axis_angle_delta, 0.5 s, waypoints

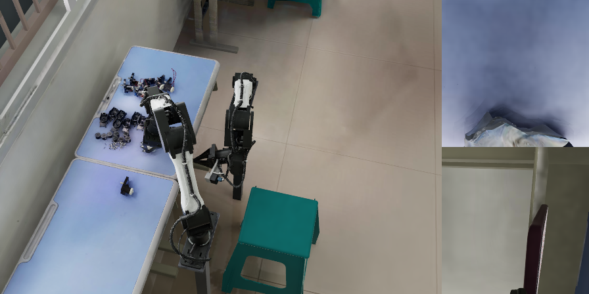R 127 -77 4, 94 24 -25, 24 7 97, 0. L 278 0 162, 33 10 -94, -27 96 0, 53. Camera -240 968 1605, 15 -57 -81, -97 -25 0

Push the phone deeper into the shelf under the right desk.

right position: 0.2 0.1 0.6; rotation: 0.69 -0.69 -0.22 2.5
left position: -0.2 0.2 -0.1; rotation: 0.58 0.81 0.03 0.6; gripper: 4.9
